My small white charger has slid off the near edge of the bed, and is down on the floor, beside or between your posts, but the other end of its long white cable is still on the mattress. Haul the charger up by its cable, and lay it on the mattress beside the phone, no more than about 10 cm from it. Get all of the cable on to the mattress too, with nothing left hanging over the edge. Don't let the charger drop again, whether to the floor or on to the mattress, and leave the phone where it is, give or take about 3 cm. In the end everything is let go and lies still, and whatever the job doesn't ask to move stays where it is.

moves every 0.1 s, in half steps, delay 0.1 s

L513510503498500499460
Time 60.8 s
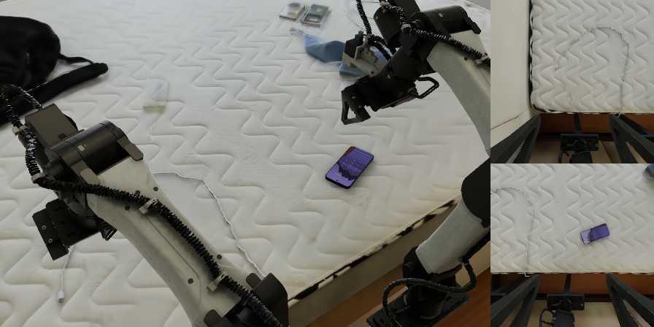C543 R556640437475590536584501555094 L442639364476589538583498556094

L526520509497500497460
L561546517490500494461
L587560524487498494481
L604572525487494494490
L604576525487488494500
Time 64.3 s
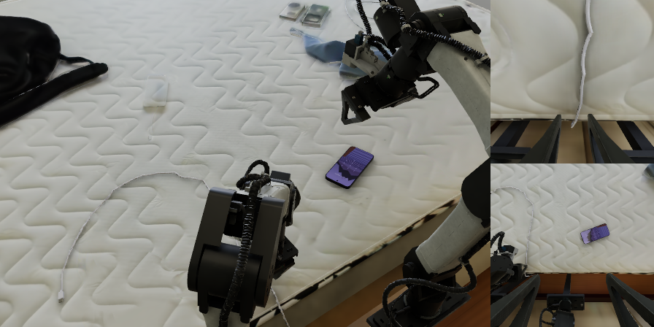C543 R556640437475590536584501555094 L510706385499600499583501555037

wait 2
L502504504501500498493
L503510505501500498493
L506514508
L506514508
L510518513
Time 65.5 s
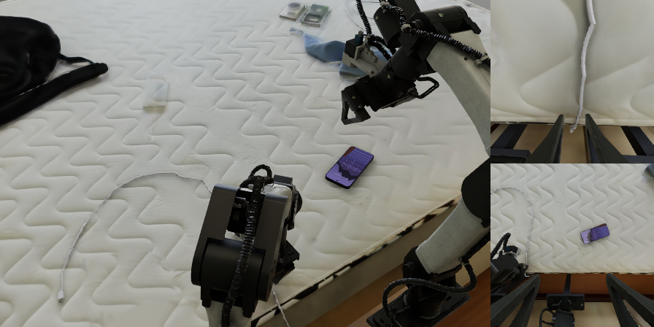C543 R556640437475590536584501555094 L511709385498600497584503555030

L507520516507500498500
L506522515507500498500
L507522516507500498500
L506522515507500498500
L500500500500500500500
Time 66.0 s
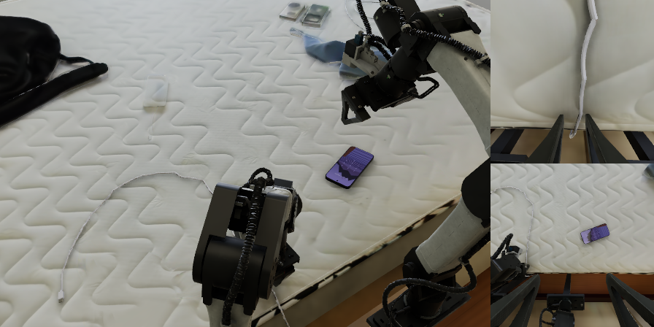C543 R556640437475590536584501555094 L511711385499600497584503555030

L500500500
L500498503
hold
L500498503
L500498503501500498470
L500498503501500498470
L500498503500500500489
L500498503
L500498503
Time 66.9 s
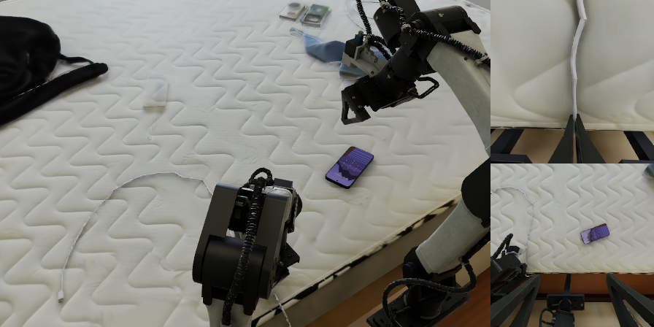C543 R556640437475590536584501555094 L511711385499600497584503555003

L500498503
L500498503
L502498504
L502498504
L502498504
L500498506
L500498506
L500498506
L502498504
L502500504
hold
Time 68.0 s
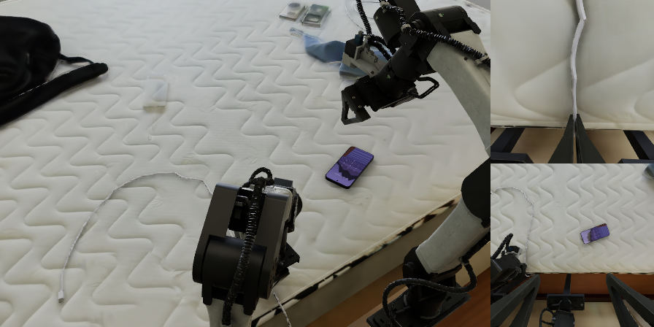C543 R556640437475590536584501555094 L511711385498600497584503555003

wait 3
L500486503507502501498
L499472504510504503498
L495432509522510508498
L494390510534516513498
L486342517549524520498
L480318520556528526498
R495506493502500501478 L471312522558528530498
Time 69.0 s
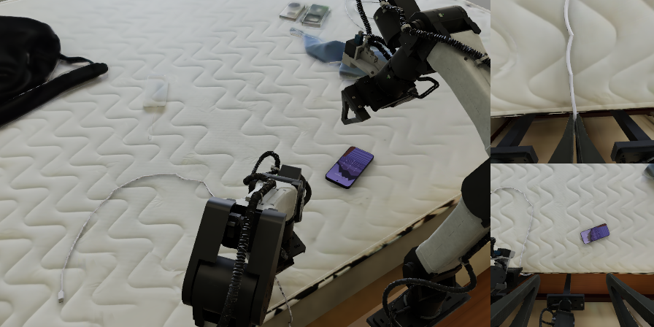C543 R556640437475590536584501555094 L512697386497599512587497548003

R490512487502498504478 L465316523557528535498
R479528466504496508487 L456320531557526535498
R466530450511492515500 L451316540560526535498
R448540428516490524500 L446314551562524532498
R438546419521490531500 L444312557563524527498
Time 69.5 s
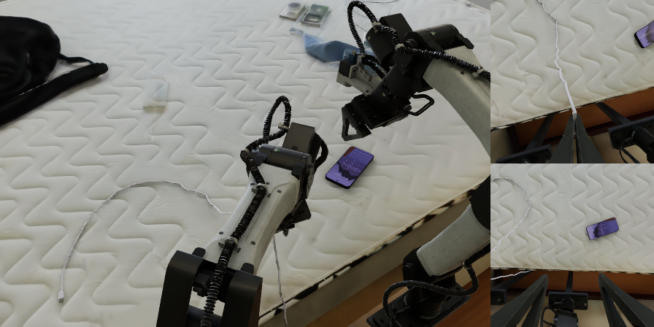C543 R553649428473591532581504558072 L509661392490587547596496528003

R427556415522490536500 L436314569565522526498
R422558419522492539500 L432312578567520523498
R420554427522496539500 L433310592571522521498
R422550434522500539500 L438304602577526518498
R427544444521504541500 L442308613576522515498
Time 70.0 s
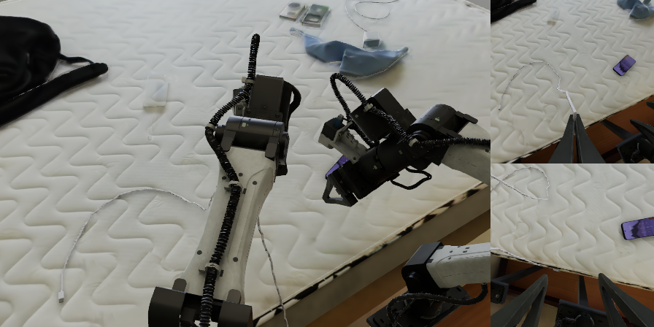C543 R540668405455584530569511572072 L496634404488569571599500517003

R432540451518508541500 L444312623572518514498
R432534453516510543500 L442324637571512512498
R428532452515510544500 L438332639568508513498
R429530451515510544500 L436342629566504511498
R428526452513512547500 L437340622565504510498
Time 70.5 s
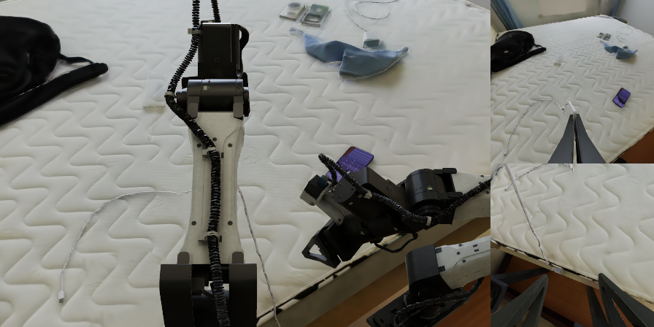C543 R530685388441575531559513580072 L483614427488548587599500514003

R435510466510514545500 L446348601563502509498
R441502477506516542500 L453354584560502509498
R452488489503516537500 L469374555552502510498
R461482493504514532500 L478388539545502509498
R472476502501512527500 L485400521539502509498
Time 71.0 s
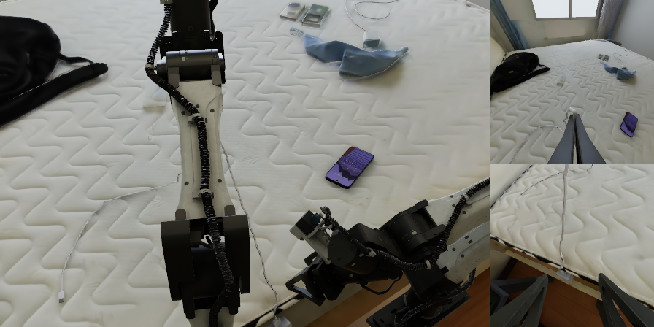C543 R522692380432565534557517581072 L475604443487534593599499514003

R479476506500510521500 L487408512538502508498
R488478508500508516500 L489414507535500508498
R491482508501508511500 L489416507535500508498
R494486508502506510500 L491418505532500509498
R494486508502506510500 L491420505532500509498
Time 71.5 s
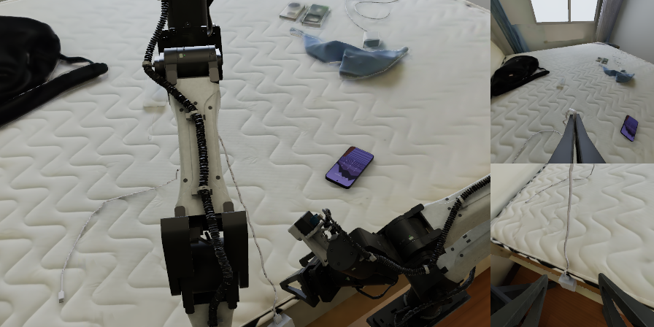C543 R520691380430562535558520579072 L474602444488532594599499513003

R493488505501506508500 L491422505530500507498
R497492503500504506500 L495432506529500506498
R499496502 L497440503525500505498
L500454503519500503498
L500466500514500502498
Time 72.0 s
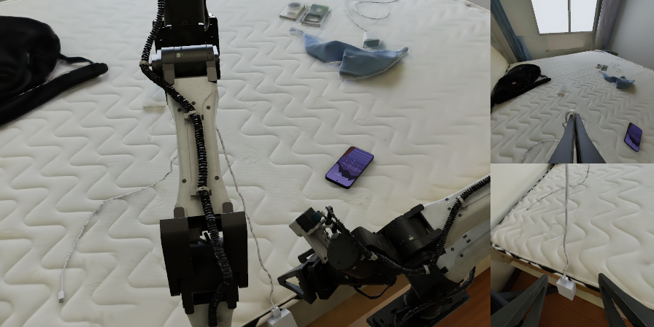C543 R519689381428559538559522578072 L473596445487524596599500513003

L501476498510500501498
L501484496
L501492496
L501498496
L501500493
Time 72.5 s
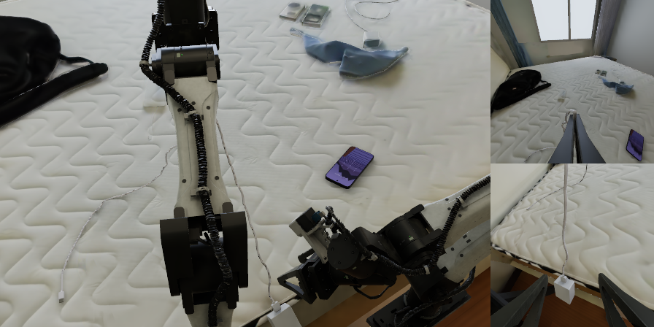C543 R519689381428559538559522578072 L473592446487518598599500513003

L501502493
L501502493
L501502496
L500508497
L500516503
